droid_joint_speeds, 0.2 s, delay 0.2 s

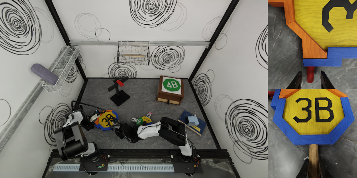R joints 73 119 65 6 15 16, 186 165 15, 45 55 -70, 78 -63 0, 16. L joints 26 80 40 -46 8 65, 204 378 26, 13 -11 -99, -64 -77 0, 36. Camera -137 52 894, 64 -1 -77, 0 -100 1

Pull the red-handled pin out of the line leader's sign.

[0.00, 0.00, 0.00, 0.00, 0.00, 0.00, 1.00, 0.00, 0.00, 0.00, 0.00, 0.00, 0.00, 0.62]
